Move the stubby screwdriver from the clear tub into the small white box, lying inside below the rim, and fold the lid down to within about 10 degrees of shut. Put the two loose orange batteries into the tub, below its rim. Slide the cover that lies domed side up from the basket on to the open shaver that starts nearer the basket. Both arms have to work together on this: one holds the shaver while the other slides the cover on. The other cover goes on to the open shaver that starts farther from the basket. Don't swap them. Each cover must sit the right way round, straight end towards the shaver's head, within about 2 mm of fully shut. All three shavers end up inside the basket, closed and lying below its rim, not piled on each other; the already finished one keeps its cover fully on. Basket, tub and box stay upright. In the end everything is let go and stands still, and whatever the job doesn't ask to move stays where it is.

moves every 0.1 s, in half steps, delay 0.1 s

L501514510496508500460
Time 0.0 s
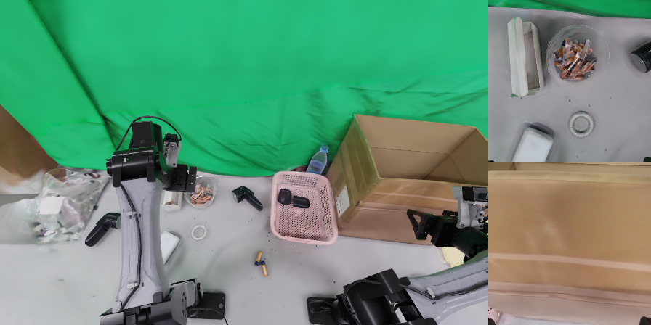C551 R623628316501554584600502497092 L453632339500589545600501498092

L499530520492514502460
L498558536486528505460
L499578550482540505462
L498598564482554505472
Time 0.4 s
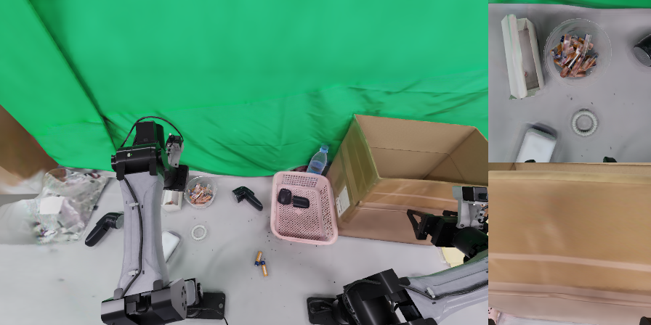C551 R623628316501554584600502497092 L452639343502593538599502489024

L501608574482564505490
L503614576486568505500
L505612576488570503500
L508598564494564500500
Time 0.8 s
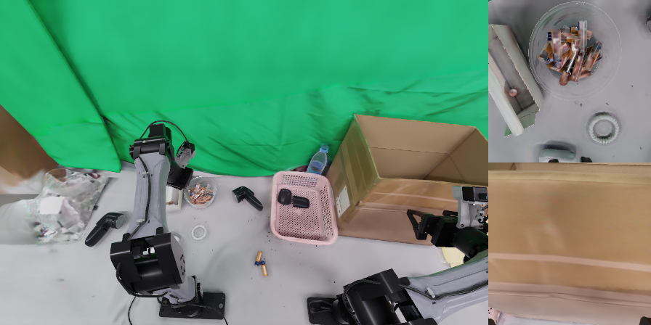C551 R623628316501554584600502497092 L451658353508597523592502460015

L511582555496558498500
L512560539500546496500
L514544527500538496500
L515524515502524494500
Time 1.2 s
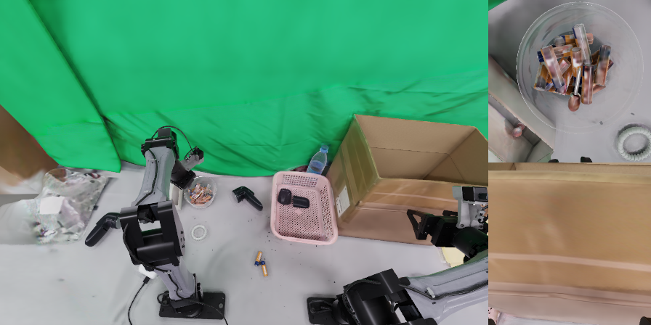C551 R623628316501554584600502497092 L450670360510598517580502441015

L516512507500516494500
L516506501500510492500
L516508499498508492500
L516508499498506492500
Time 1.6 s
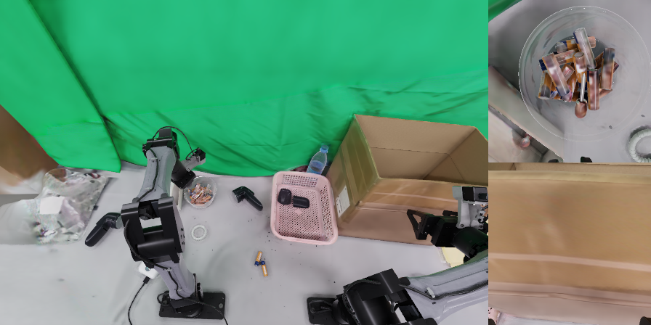C551 R623628316501554584600502497092 L450671361511598518577503437015

L516508499497506490500
L514506497498504492500
L510504497498502494500
L506502498
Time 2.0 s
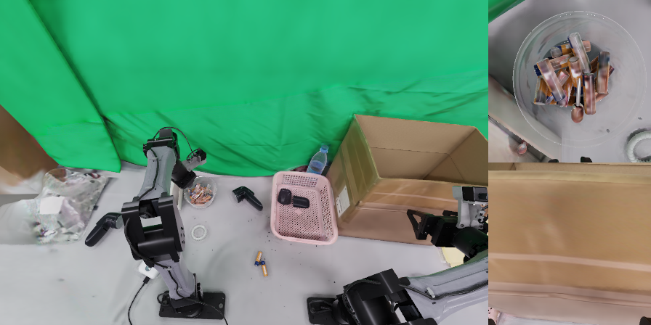C551 R623628316501554584600502497092 L451671362514597518576501436015

L504502498
hold
hold
hold
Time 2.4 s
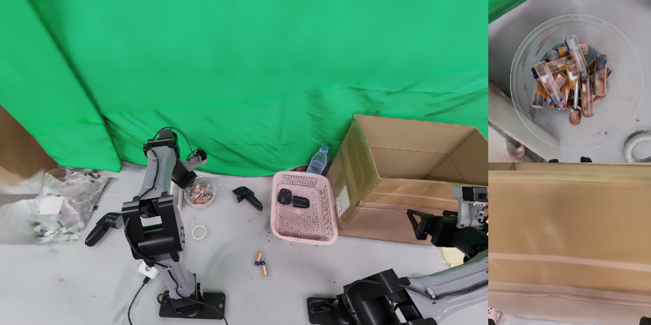C551 R623628316501554584600502497092 L452672362515597518576500435015

L506526502500502500500
L510552503
L514574507498504500500
L515580517
L512572527506502502500
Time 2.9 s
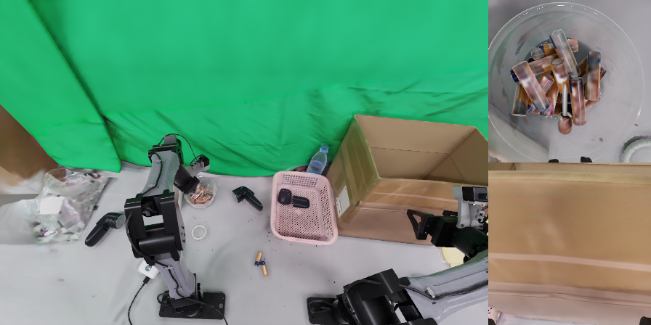C551 R623628316501554584600502497092 L454682360516598513575497434015

L510566527508500503500
L508554528508498503500
L506550528508496502500
L499532522506496502500
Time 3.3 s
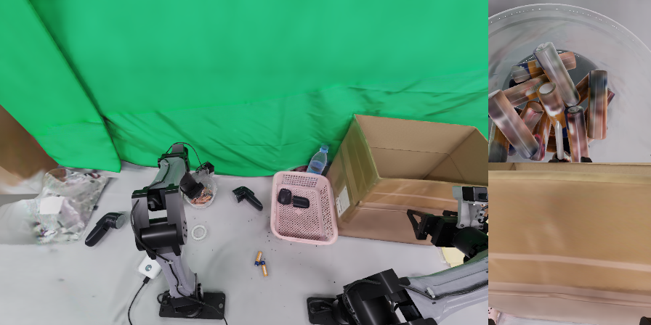C551 R623628316501554584600502497092 L456693363516598514573498432015

L497516516506494502500
L497504510504494502500
L496504506502494502500
L498502502
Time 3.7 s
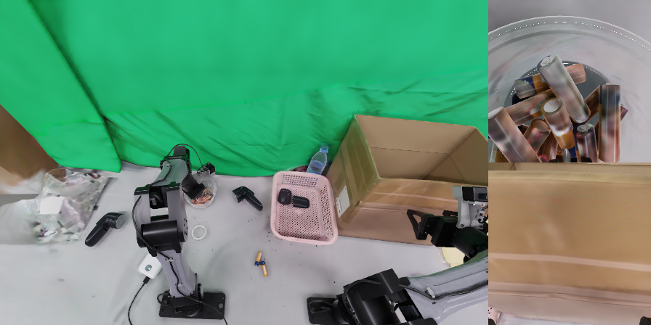C551 R623628316501554584600502497092 L456694364516597516573499432015

L498504502
L498502500500496502495
L498502498500498502495
L498500498500498502494
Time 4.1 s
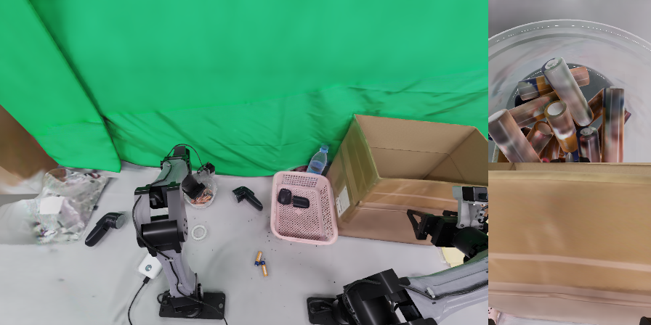C551 R623628316501554584600502497092 L456694364516597516574499433011

L498500498500498502495
L496498500500500502495
L496496500500500502495
L498496500500500502495
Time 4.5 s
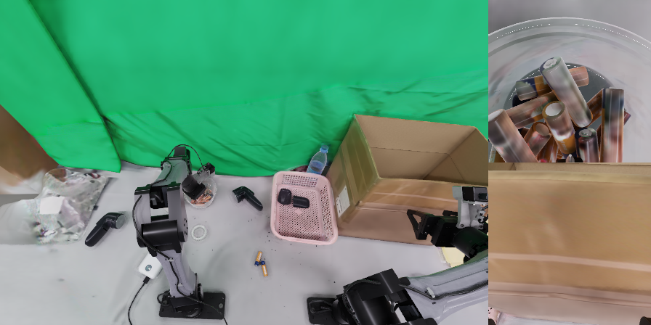C551 R623628316501554584600502497092 L456695364516597516575499434005

L498498500
L496496500500500502506
L496496500
L496496502
L496496502
L496496504
L496496504
L496496504
L498496504
L498496504
L498496502
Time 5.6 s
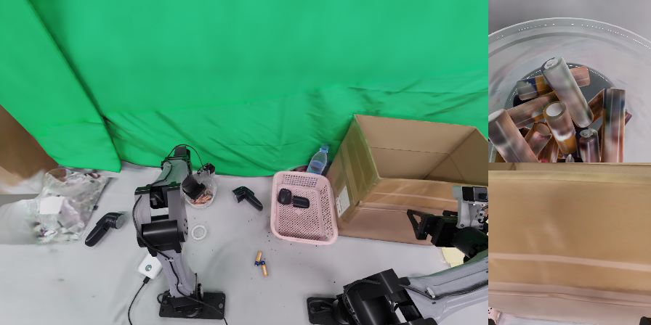C551 R623628316502554584600502497092 L456695364515598516575500434005

L500498502
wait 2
L500478502
L500458502
L502438498
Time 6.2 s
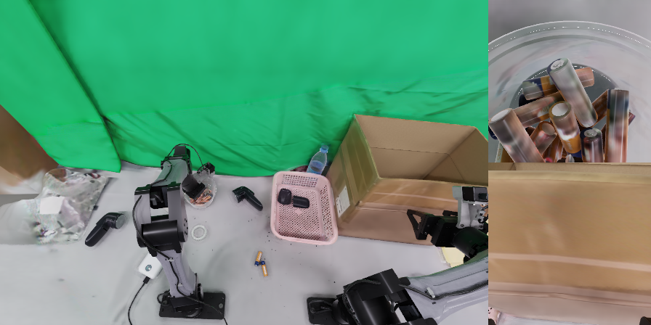C551 R623628316502554584600502497092 L455693366514597518575502434005

L503428488498498500500
L501422476505486510500
L498416470511472521500
L496416466520456533500
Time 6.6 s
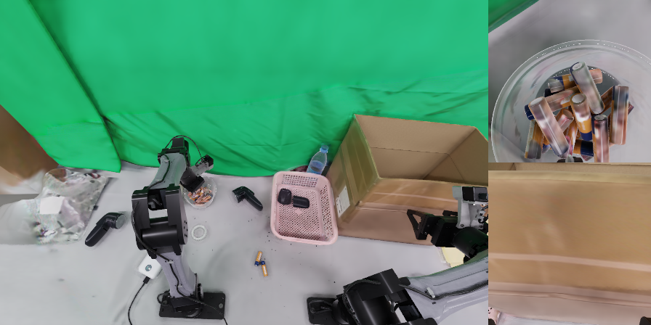C551 R623628316502554584600502497092 L455679367505597525579512439005

L494430462525444541500
L484452463525434547500
L472460472531428550500
L465460482535428550500
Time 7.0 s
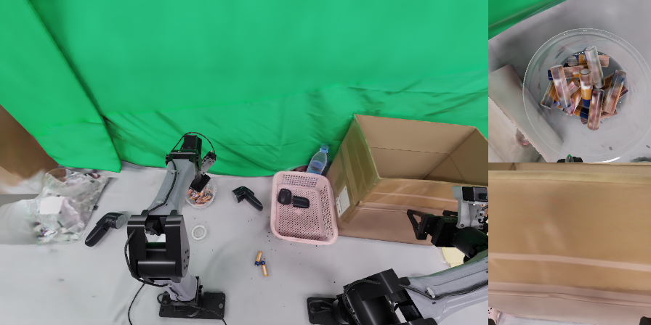C551 R623628316502554584600502497092 L456671361480593532585532459005

L461456486539430550500
L461458490535440540500
L465464490530450532500
L469476490521466521500
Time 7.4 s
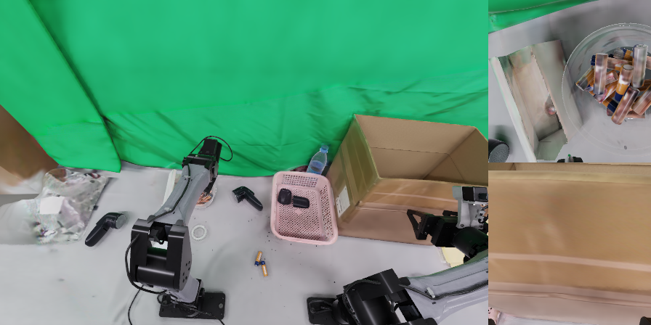C551 R623628316502554584600502497092 L453665360452580536583555490005

L477484489513478515500
L483492489507488510500
L489496489504492508500
L493498488502494506500
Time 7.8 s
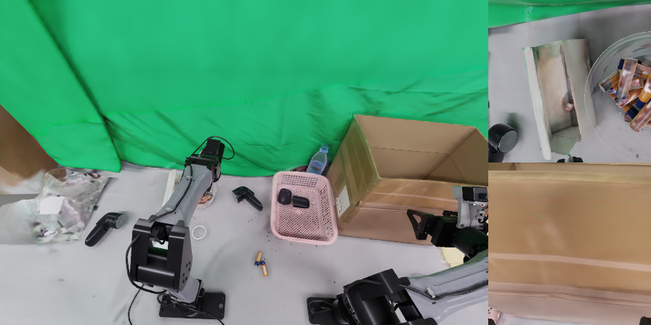C551 R623628316502554584600502497092 L452664360447576536581558497005

L493500488502496504500
L495502488
L495500490
L498496496
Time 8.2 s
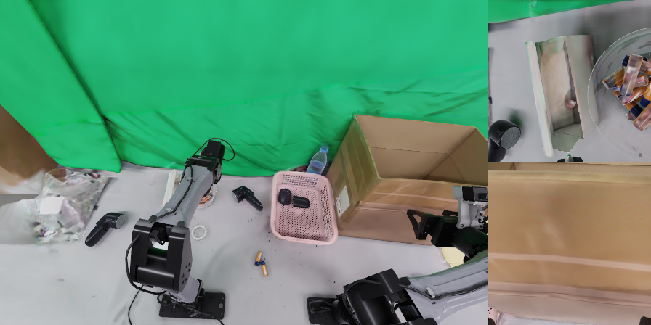C551 R623628316502554584600502497092 L451664359445576535580559498005

hold
hold
hold
hold
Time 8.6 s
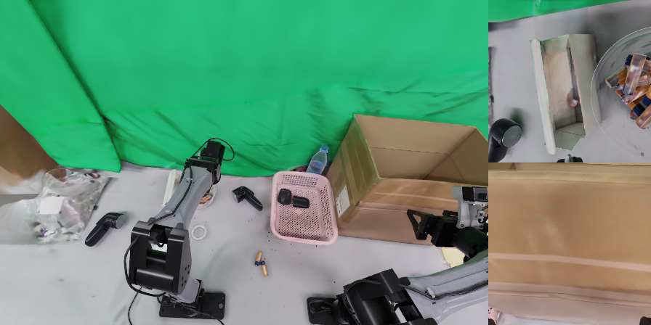C551 R623628316502554584600502497092 L451664359445575535580560498005

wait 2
L495514514496496506500
L488528529493494514500
L475552548489488523500
L466568564488486527500
L454562563494486524500
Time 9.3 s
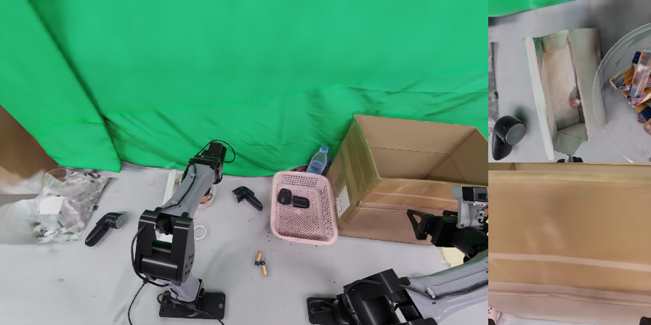C551 R623628316502554584600502497092 L449671362437573528575566495005

L445550554501488518500
L432538538507492512500
L426540529504496506500
L431552518500500498500
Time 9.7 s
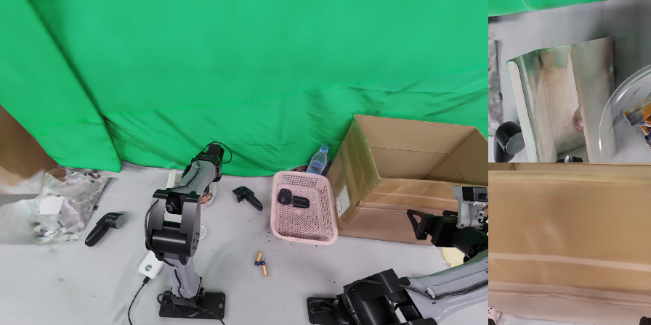C551 R623628316502554584600502497092 L440678366431569525571571501005

L441558516498502492500
L457560519499504480500
L469564518498508468500
L479562517498508466500
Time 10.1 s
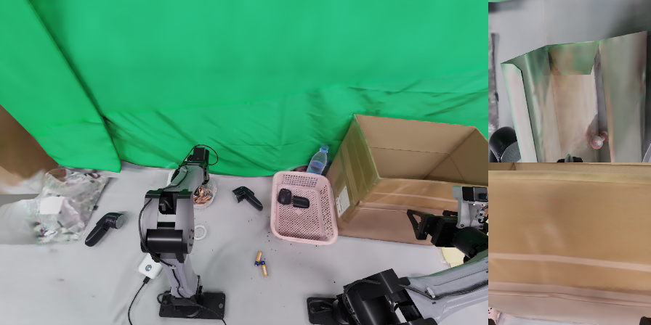C551 R623628316502554584600502497092 L430684366436573523576565503005

L485560515498508466500
L497550516496510474500
L503542514497510482500
L507536512495508488514
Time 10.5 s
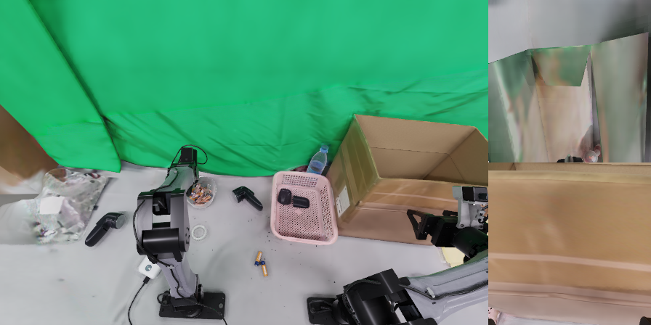C551 R623628316502554584600502497092 L429687367443578525581558503005

L505534510496506492509
L501530510496506492500
L500530508494506492500
L500526506496504494500
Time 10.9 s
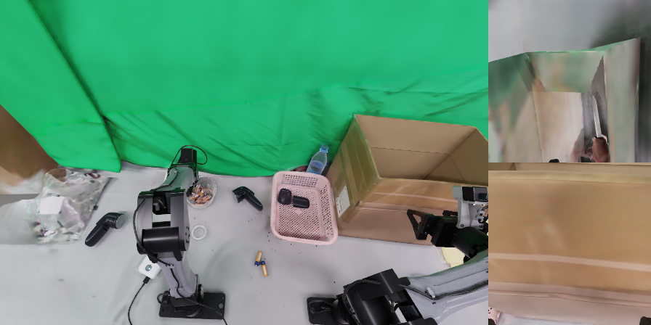C551 R623628316502554584600502497092 L429689367445580525583556501014

L498514504
L500504504
hold
hold
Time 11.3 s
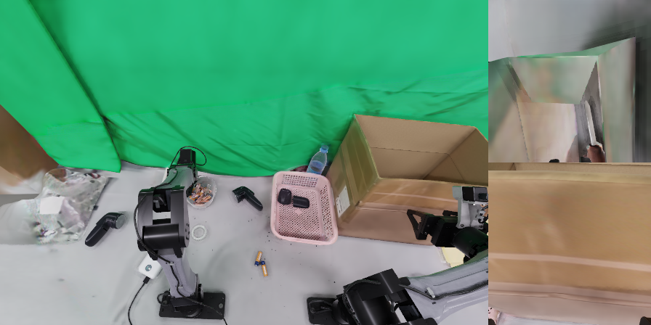C551 R623628315502554584600502497092 L429691368447581525584555500014

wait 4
L508486500499500512500
L516474499497500524500
L526454498498498536500
L540438498499498542500
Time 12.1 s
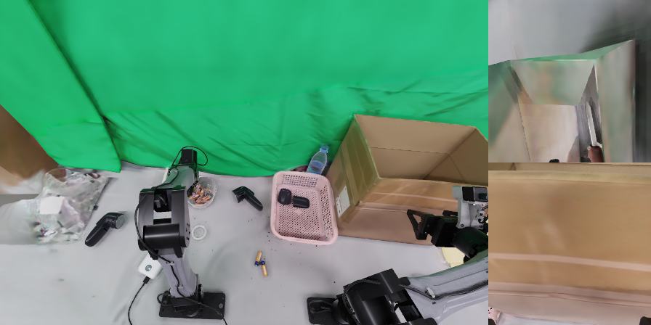C551 R623628315502554584600502497092 L431689369442578526580560498014

L544426493498494532500
L540416494499492520500
L523414489498488492500
L513420481494488470500
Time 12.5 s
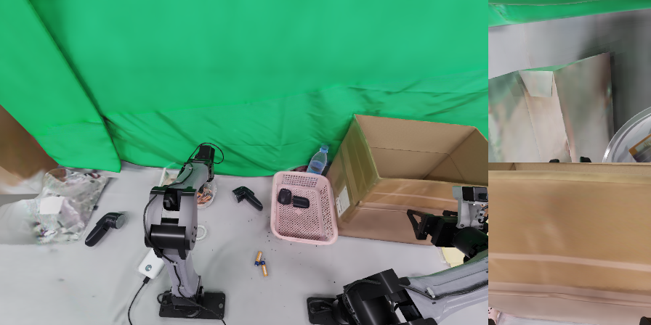C551 R623628315502554584600502497092 L440680371437573528575566497014

L500428474489488445495
L492434468485490427495
L482438463485490417495
L486448461482496411500
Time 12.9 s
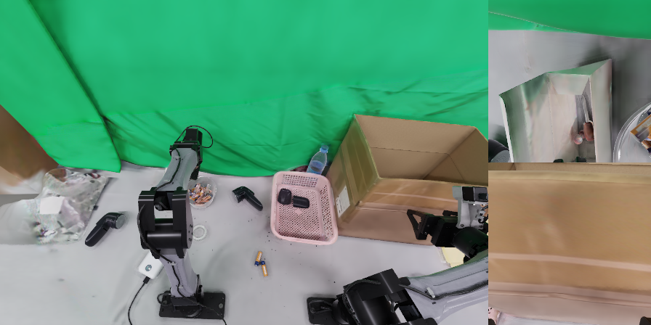C551 R623628315502554584600502497092 L435669372460588524591541504007

L480468461479504419500
L472486462480508429500
L458498463481512449500
L446500465486512467500
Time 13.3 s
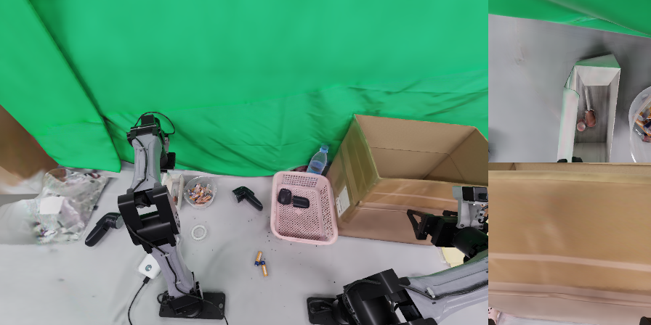C551 R623628315502554584600502497092 L423665371489598519599509507004

L460512472489514481500
L477524477493512488500
L511542483493512490500
L533558488496508492500
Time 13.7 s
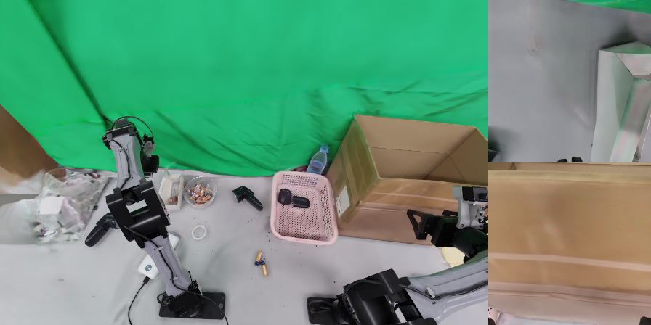C551 R623628315502554584600502497092 L415672366498599513600502504004

L554558495500506496500
L564536506506506500500
L569514518514504503500
L561500522518500505500
